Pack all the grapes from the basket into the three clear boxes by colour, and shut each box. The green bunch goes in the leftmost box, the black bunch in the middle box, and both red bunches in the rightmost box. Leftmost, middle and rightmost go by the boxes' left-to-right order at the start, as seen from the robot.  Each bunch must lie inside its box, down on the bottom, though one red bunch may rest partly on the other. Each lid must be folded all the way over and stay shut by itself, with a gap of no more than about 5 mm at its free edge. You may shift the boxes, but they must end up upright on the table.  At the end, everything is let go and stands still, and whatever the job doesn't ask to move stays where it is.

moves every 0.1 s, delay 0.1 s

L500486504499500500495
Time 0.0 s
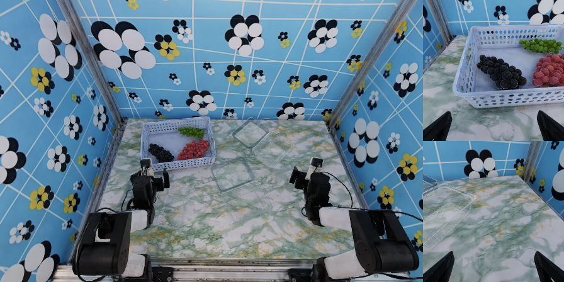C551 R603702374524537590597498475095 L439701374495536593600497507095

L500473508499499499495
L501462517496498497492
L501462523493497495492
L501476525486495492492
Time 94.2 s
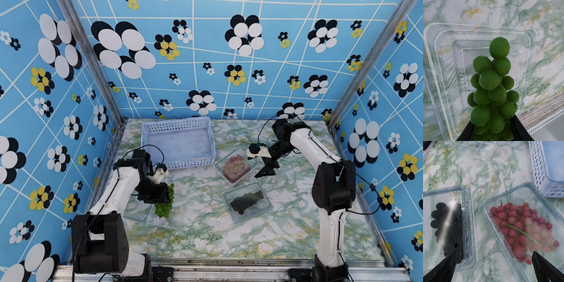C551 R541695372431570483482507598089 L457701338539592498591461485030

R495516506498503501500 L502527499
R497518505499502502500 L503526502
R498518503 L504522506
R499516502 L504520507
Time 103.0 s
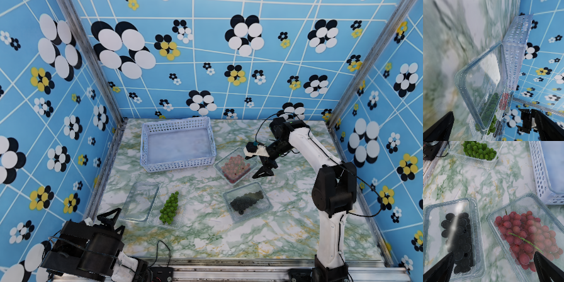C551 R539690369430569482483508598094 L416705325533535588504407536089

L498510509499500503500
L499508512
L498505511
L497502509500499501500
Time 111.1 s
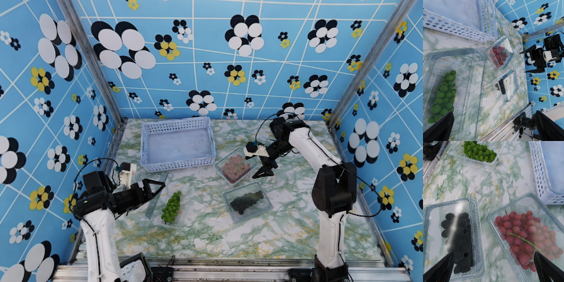C551 R539690369430569482483508598094 L456672338570547554558419495089

L523525511497498498500
L519528510500496500500
L517528510501495500500
L508520512502494501500
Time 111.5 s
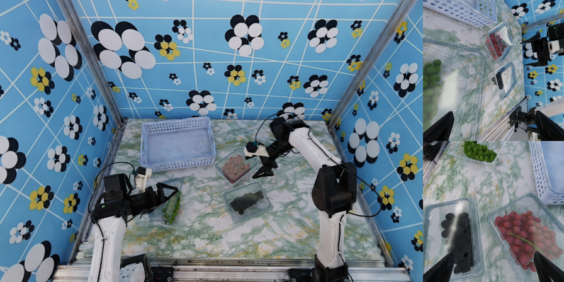C551 R539690369430569482483508598094 L466680337575547547554416498089

L505518512502495501500
L503517511502495501500
L503517508501497501500
L502517506501497501500
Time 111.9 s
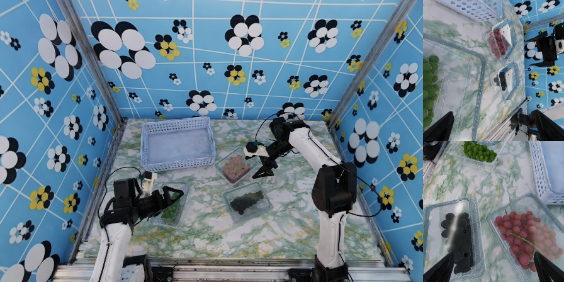C551 R539690369430569482483508598094 L470687337575547547553415500089

L500515507502497501500
L500517505
L500515505501498501500
L500511506
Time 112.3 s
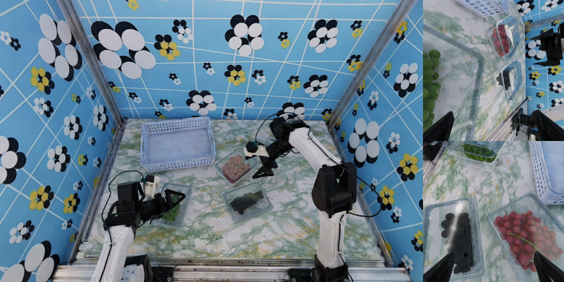C551 R539690369430569482483508598094 L471691336575546547552414501089

L500509505500498502500
L500510502499499502500
L499512500498499501500
L499513498497499501500
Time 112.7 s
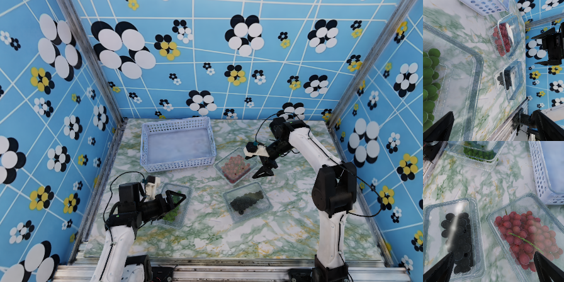C551 R539690369430569482483508598094 L471692336576546546551414501089

L499512499
L499509500
L499508501
L499507501
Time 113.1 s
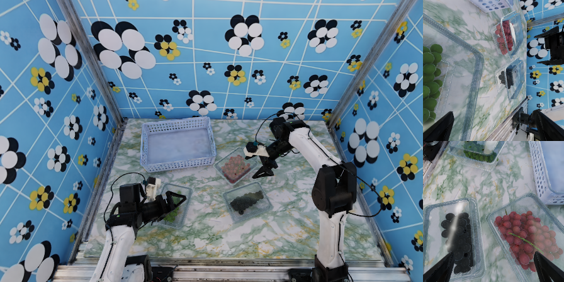C551 R539690369430569482483508598094 L471694335576547545551414503089

L500507500
L500507500
L499507501
L498507501
L498506500
L498505500
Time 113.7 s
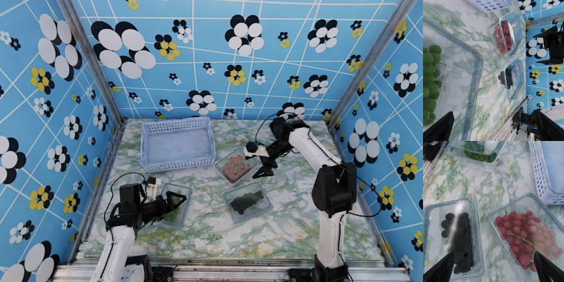C551 R539690369430569482483508598094 L471694336576546546551414501089

L498505500499498502500
L498505500498498502500
L498504499498498502500
L498505499497498502500
